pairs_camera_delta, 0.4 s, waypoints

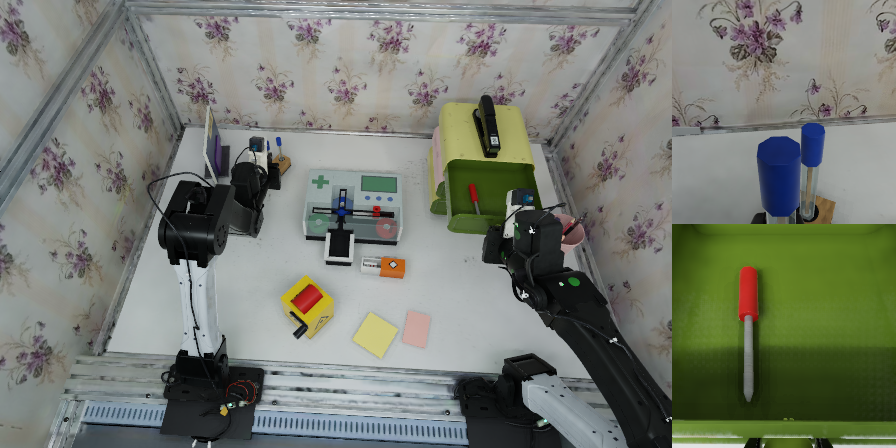R 336 15 817, 6 -37 93, 100 7 -4, 23. L -181 -179 1056, 13 -74 66, 99 12 -7, 10. Camera 885, 1 -54 -84

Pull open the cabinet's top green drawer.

R: grip=-8 | L: position x=+0 y=-4 z=-4 rotation rx=+1.2 ry=+0.2 rz=-0.1 grip=-10
